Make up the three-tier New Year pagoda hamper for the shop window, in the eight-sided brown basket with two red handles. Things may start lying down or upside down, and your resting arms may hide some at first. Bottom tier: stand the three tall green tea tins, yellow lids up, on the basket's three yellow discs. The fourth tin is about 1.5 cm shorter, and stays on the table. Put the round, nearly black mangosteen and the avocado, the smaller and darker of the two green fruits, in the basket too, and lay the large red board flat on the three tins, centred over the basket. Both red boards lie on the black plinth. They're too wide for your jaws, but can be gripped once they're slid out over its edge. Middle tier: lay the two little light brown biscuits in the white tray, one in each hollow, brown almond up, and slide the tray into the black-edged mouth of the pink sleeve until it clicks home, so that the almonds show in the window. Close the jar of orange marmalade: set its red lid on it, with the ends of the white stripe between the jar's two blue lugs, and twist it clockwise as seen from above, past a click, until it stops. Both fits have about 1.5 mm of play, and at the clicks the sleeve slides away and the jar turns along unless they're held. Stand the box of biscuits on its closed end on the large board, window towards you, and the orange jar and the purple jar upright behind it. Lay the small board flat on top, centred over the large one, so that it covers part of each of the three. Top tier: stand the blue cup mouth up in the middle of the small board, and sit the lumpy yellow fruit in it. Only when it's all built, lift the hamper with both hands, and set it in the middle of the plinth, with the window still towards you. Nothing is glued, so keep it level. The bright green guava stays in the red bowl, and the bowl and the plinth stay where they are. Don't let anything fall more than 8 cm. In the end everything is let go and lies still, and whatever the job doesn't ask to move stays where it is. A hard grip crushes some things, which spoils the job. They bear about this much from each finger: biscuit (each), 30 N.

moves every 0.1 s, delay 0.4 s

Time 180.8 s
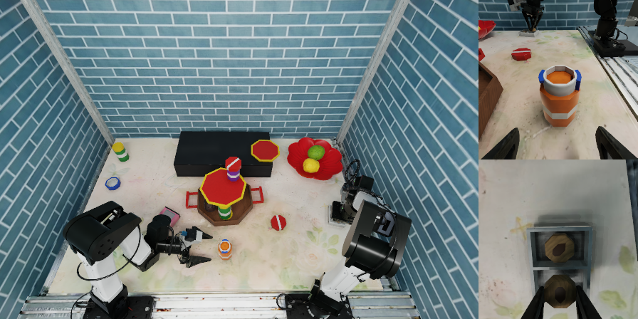C551 R598713356506596526597500476029 L480709322596526499499500400074

R500505501
R500506501
R500508500
R500508500
R500508500
R500507500
R500504501
R500502501
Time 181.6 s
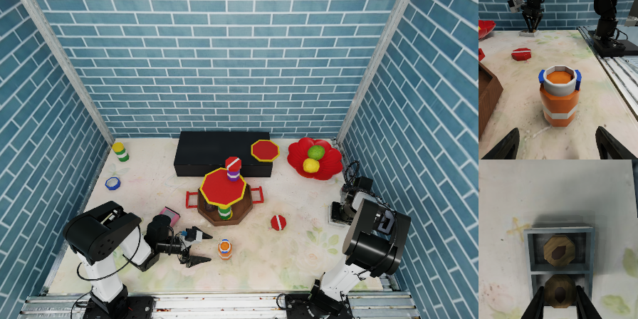C551 R598715356506597525597501476029 L480709322596526499499500400074

hold
hold
hold
hold
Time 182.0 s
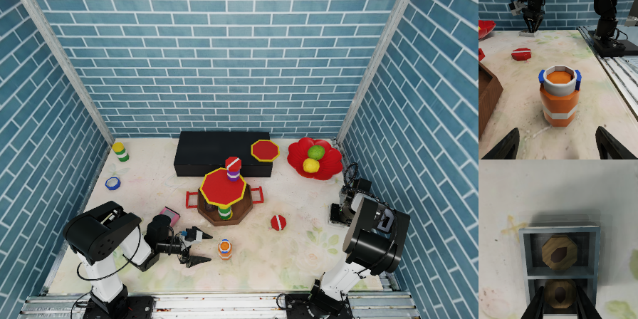C551 R598717355506597525597501476029 L480709322596526499499500400074

hold
R499500500500500500514
R500500500500500500508
hold
hold
